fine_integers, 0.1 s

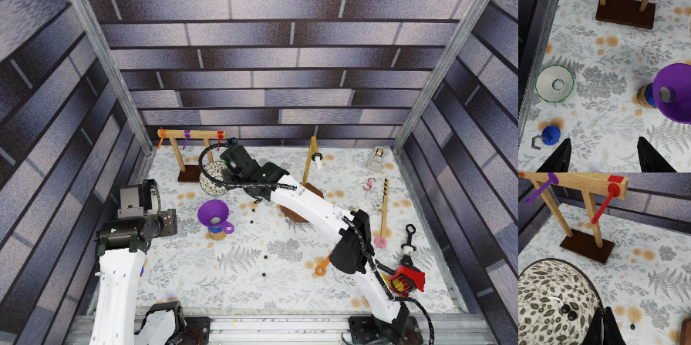R 416 145 233, 69 36 -63, 39 -91 -9, 5. L 239 334 229, 56 8 -82, 13 -99 0, 60. Camera -120 59 893, 63 0 -78, 0 -100 0
41609,14534,23307,-25845,-4750,-11975,526,23873,33438,22895,-29501,-1963,-9234,6047

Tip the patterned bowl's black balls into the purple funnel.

41442,14502,23533,-25726,-4791,-12166,0,23856,33421,22886,-29502,-1963,-9231,6138
